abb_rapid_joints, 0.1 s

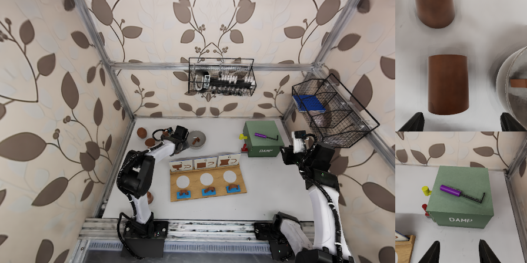R joints -19 51 50 -31 -20 -13, 299 -345 262, 86 7 -50, 8 -100 0, 40. L joints -22 105 70 -25 -15 -45, 425 184 79, 53 7 -85, 41 -89 18, 78. Camera -124 55 898, 63 1 -77, 1 -100 -1
T_ROB_R: MoveAbsJ [-19.4,51.4,50.5,-31.4,-20.0,-12.8], vmax, fine, tool0;
T_ROB_R: g_MoveTo 40.1;
T_ROB_L: MoveAbsJ [-21.5,105.0,69.7,-25.3,-14.8,-45.3], vmax, fine, tool0;
T_ROB_L: g_MoveTo 77.6;

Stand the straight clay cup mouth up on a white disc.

T_ROB_L: MoveAbsJ [-21.1,105.3,69.0,-26.8,-16.0,-45.4], vmax, fine, tool0;
T_ROB_L: g_MoveTo 79.0;
